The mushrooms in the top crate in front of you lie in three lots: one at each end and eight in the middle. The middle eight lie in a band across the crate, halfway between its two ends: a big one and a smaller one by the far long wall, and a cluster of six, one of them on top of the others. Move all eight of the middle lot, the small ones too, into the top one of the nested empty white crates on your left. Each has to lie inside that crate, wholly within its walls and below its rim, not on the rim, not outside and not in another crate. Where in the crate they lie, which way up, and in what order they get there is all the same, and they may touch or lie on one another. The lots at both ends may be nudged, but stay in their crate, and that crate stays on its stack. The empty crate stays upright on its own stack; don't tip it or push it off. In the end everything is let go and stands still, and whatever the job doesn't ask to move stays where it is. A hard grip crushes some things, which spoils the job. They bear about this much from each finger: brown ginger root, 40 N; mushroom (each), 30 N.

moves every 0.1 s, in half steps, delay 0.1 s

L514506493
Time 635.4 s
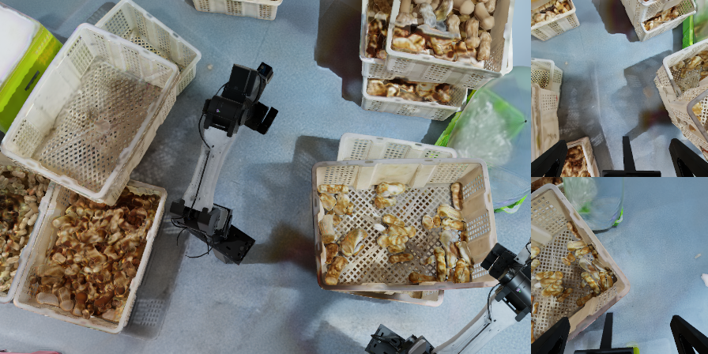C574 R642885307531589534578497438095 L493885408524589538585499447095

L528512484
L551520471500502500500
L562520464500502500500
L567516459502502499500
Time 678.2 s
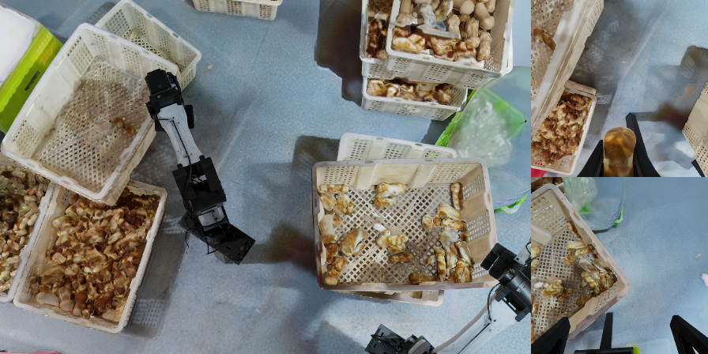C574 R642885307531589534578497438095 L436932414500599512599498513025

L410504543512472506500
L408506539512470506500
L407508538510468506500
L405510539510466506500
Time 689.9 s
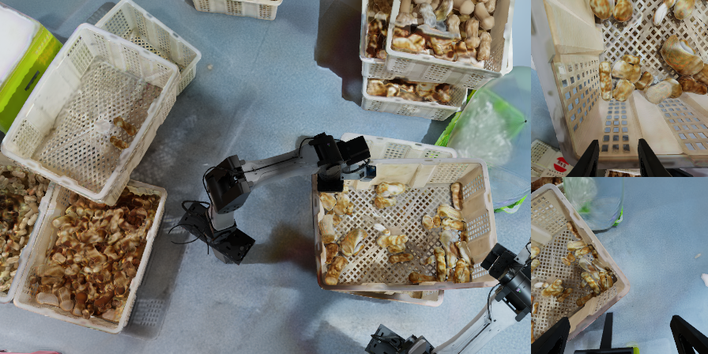C574 R642885307531589534578497438095 L547929368511599499494500400037

L588500452497542488500
L585504451497542488500
L582508450495542489500
L582510450495542489500
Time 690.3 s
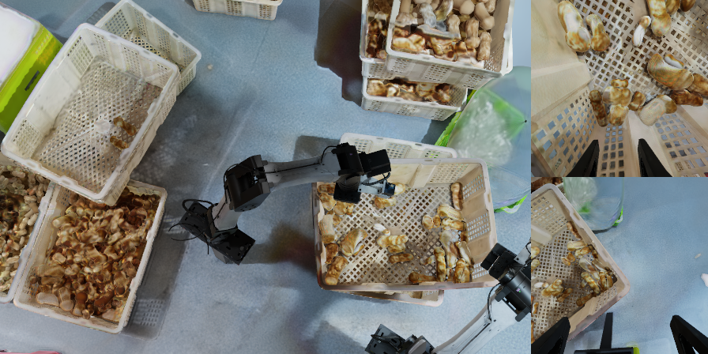C574 R642885307531589534578497438095 L557933363511599497477500403037

L581516450495540489500
L579522451495538489500
L572530452495534489500
L570536456495530489500
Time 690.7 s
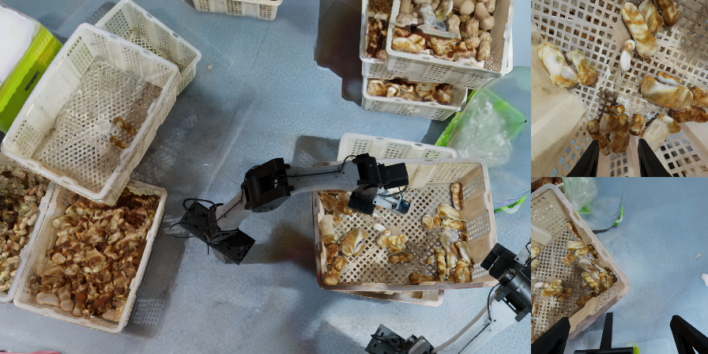C574 R642885307531589534578497438095 L569941356510599495459499409037

L561540460495524489500
L555534467495518489500
L546524471495514489500
L542516476494510487500
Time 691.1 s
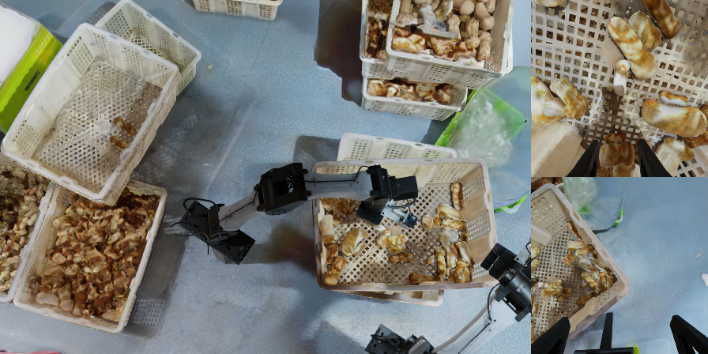C574 R642885307531589534578497438095 L574951352509599494452499412037

L537510480494508487500
L531506481493508490500
L524508482494508492500
L519508480493508495500
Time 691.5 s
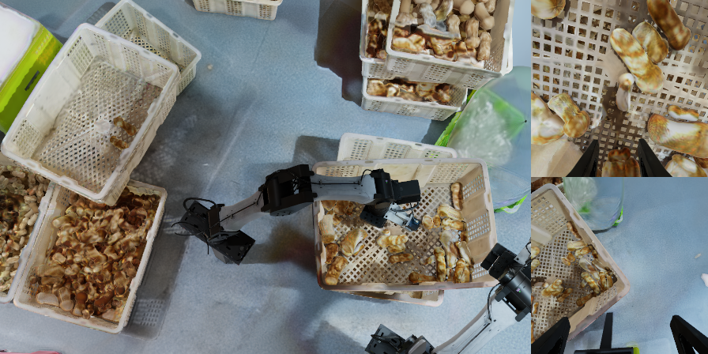C574 R642885307531589534578497438095 L578955352511599494451500413037

L517504481493508495500
L515502480493506495500
L513504481493506495500
L511504481493506495500
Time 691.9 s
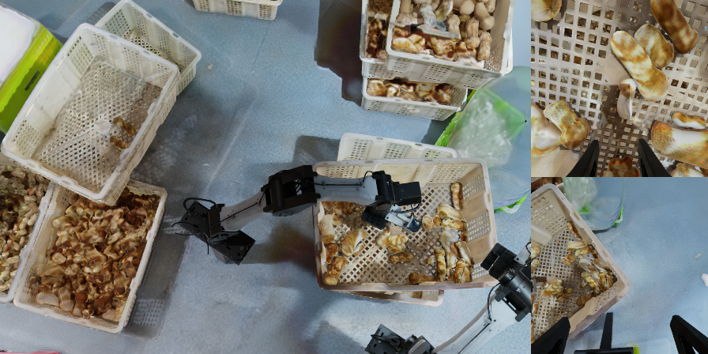C574 R642885307531589534578497438095 L579957351512599494451501413037

L507504483494506496500
L503502483492506497500
L503498483492506497500
L502496481492506497500
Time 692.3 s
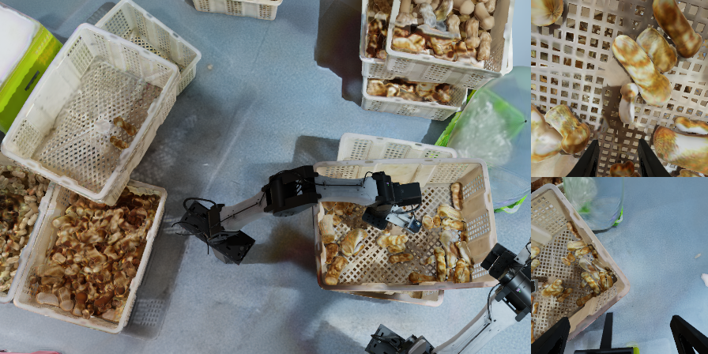C574 R642885307531589534578497438095 L580958351513599494450501413037

L503494483495506498500
L501494484495506498500
L502494486495506498500
L501494488495504498500
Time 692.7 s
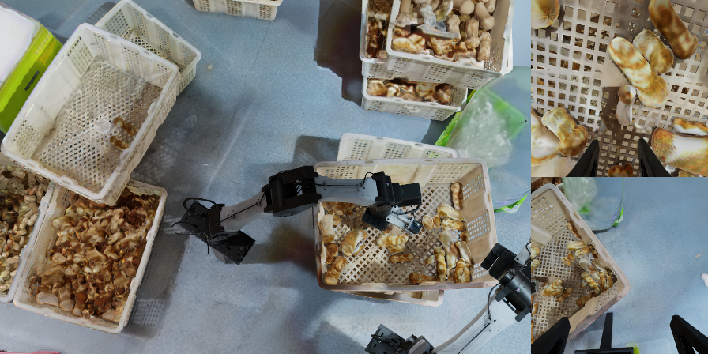C574 R642885307531589534578497438095 L580958350513599492449500414037

L501496493
L501496497
L500496500
hold
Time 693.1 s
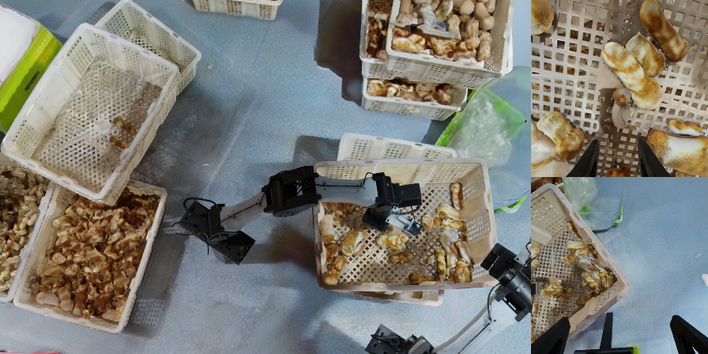C574 R642885307531589534578497438095 L580958349513599490448498414037

hold
L501496502
L501496502
L501496502
L501496502
L501496502
L501496502
L501496502
L501496502
L501496502
L501496502
hold
L501496502
L503502501
L502508499
L502510499
L502514499
L504518498
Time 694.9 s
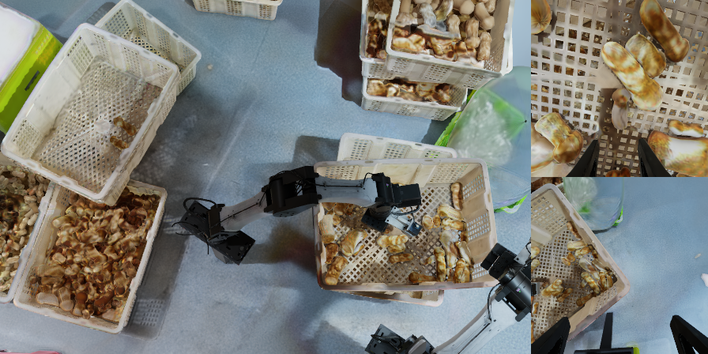C574 R642885307531589534578497438095 L580959349513599490448498415037

L503518496
L503522496
L502526495
L502526495
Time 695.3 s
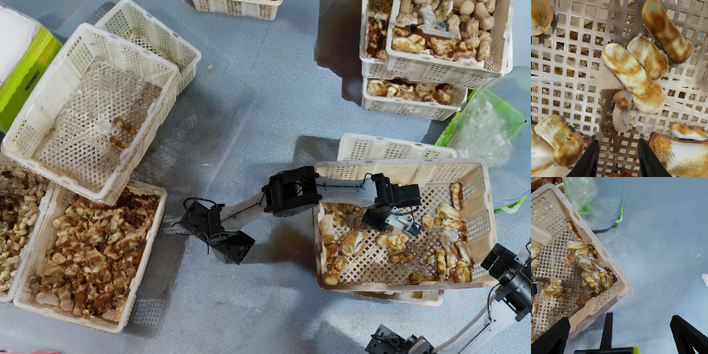C574 R642885307531589534578497438095 L581960349515598490448499415037

L502532495
L500536496
L500538496
L497544495501498506500
